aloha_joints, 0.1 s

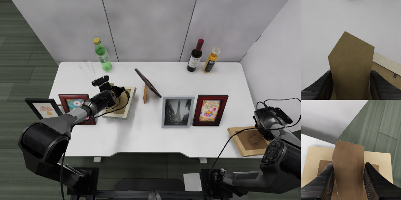R joints -27 95 -46 -46 47 75, 210 -543 92, -7 -52 -85, -92 -30 26, 34. L joints -27 99 -57 49 29 -90, 401 208 118, 57 12 -81, 40 -90 16, 43. Camera 3 -5 848, 44 2 -90, 3 -100 -1
[-0.463, 1.722, -0.994, 0.860, 0.512, -1.572, 0.44, -0.466, 1.663, -0.808, -0.811, 0.816, 1.316, 0.35]

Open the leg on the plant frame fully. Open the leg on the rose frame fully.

[-0.415, 1.632, -0.924, 0.540, 0.415, -1.351, 0.00, -0.457, 1.593, -0.789, -0.772, 0.844, 1.064, 0.00]
